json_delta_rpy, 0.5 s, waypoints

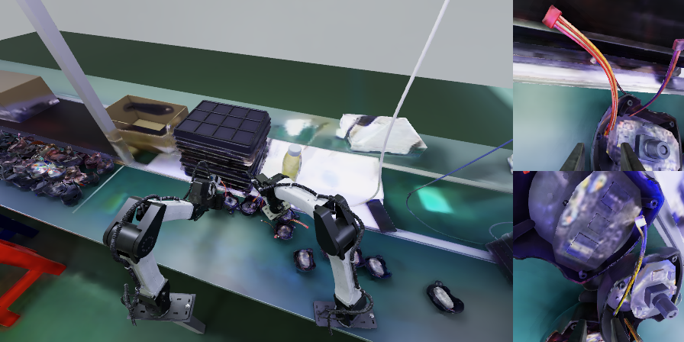R 335 -96 58, 11 -20 -97, 55 -80 23, 18. L 425 170 46, 66 -35 -66, -27 -94 23, 26. Camera -118 -3 831, 68 1 -73, 4 -100 2

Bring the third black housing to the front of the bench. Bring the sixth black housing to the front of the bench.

{"right": {"position": {"x": 5.9, "y": -2.2, "z": -9.5}, "rotation": {"roll": 0.7, "pitch": -0.4, "yaw": 1.0}, "grip": 0.09}, "left": {"position": {"x": 8.0, "y": 1.9, "z": 4.6}, "rotation": {"roll": 0.6, "pitch": -1.9, "yaw": 1.2}, "grip": 0.10}}
